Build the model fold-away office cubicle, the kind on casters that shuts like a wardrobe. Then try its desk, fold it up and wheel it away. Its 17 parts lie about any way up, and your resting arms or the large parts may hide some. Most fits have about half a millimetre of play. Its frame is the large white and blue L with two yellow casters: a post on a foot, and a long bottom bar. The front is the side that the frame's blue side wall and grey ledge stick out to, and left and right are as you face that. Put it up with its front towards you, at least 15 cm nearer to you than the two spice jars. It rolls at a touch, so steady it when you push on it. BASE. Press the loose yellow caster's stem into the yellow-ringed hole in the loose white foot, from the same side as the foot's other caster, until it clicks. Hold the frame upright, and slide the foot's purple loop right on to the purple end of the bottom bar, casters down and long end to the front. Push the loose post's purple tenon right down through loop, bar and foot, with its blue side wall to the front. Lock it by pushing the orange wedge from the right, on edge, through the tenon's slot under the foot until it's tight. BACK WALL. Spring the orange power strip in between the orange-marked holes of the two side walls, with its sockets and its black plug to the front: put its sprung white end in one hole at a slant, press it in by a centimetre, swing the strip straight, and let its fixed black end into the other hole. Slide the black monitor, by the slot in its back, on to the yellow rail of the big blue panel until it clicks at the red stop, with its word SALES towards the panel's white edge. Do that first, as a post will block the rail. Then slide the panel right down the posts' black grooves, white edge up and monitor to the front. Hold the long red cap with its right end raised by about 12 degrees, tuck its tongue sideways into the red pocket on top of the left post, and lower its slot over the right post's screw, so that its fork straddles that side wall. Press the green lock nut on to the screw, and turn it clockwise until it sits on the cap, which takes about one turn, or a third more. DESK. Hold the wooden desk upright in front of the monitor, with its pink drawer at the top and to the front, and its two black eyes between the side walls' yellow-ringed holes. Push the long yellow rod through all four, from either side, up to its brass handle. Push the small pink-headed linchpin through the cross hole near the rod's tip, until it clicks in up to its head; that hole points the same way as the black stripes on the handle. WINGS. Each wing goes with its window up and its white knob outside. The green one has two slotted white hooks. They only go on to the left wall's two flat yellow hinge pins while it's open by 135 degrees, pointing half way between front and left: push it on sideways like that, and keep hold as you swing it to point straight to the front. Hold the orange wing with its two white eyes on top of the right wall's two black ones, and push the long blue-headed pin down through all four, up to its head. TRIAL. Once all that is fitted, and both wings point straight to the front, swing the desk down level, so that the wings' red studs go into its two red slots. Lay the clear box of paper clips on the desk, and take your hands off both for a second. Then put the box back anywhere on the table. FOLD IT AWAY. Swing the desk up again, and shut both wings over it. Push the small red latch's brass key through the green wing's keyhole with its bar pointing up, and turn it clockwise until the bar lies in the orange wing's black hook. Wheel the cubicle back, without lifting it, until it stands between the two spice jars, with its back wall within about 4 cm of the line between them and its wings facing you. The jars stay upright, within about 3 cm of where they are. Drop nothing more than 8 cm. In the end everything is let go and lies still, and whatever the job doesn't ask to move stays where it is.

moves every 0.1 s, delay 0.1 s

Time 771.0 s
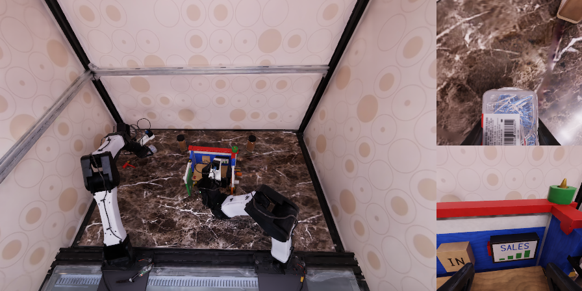C551 R497681369520510597598500480078 L395712411536584540575500433049

hold
hold
hold
hold
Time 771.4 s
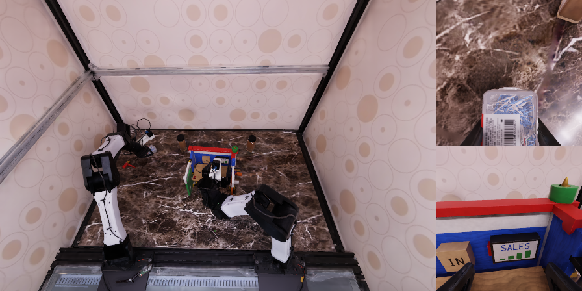C551 R496681369519510598598501481078 L395712411536584540575500433049

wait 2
R501501503
R502501505
R503501508
R502500509
